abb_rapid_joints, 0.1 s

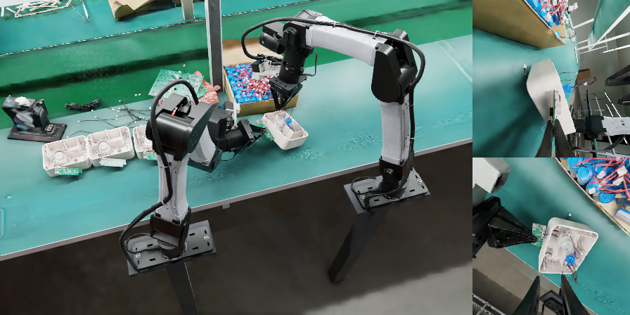R joints 34 111 100 -80 -13 -1, 280 -71 142, -12 20 -97, 57 -79 -23, 23. L joints -38 107 28 59 35 -60, 258 -12 63, 26 -92 -29, -22 -35 91, 2. Camera -443 269 1004, 55 -16 -82, -27 -96 0
T_ROB_R: MoveAbsJ [34.2,110.6,100.1,-79.5,-12.9,-1.5], vmax, fine, tool0;
T_ROB_R: g_MoveTo 22.8;
T_ROB_L: MoveAbsJ [-37.7,107.5,27.7,58.8,35.2,-60.0], vmax, fine, tool0;
T_ROB_L: g_MoveTo 2.1;

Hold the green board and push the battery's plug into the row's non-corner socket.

T_ROB_R: MoveAbsJ [31.9,110.5,98.9,-78.3,-16.3,-5.8], vmax, fine, tool0;
T_ROB_R: g_MoveTo 21.7;
T_ROB_L: MoveAbsJ [-35.0,112.1,29.1,61.3,44.3,-65.1], vmax, fine, tool0;
T_ROB_L: g_MoveTo 0.0;
